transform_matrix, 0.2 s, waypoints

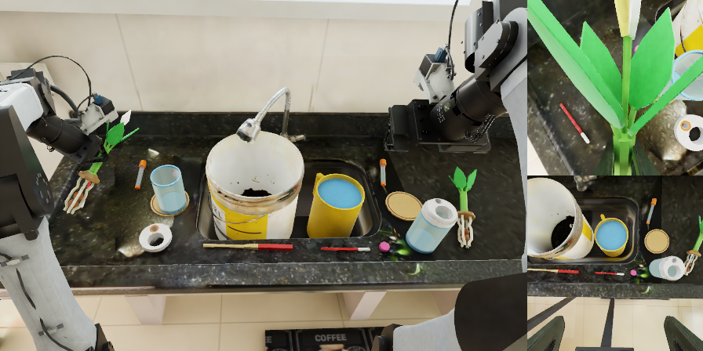R 276 -274 369, 47 2 -88, -1 -100 -2, 92. L 455 340 185, 44 -26 -86, -56 -83 -4, 16. Camera -120 6 702, 70 -6 -71, -4 -100 4
right matrix: 0.882 -0.006 0.472 0.276 -0.016 -1.000 0.016 -0.274 0.472 -0.022 -0.881 0.369; gripper: 0.092
left matrix: 0.704 -0.559 0.439 0.455 -0.497 -0.828 -0.258 0.340 0.508 -0.037 -0.861 0.185; gripper: 0.016

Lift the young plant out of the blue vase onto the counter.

right matrix: 0.881 -0.007 0.473 0.276 -0.016 -1.000 0.016 -0.274 0.472 -0.022 -0.881 0.369
left matrix: 0.708 -0.638 0.302 0.454 -0.626 -0.765 -0.151 0.368 0.327 -0.082 -0.941 0.158; gripper: 0.013
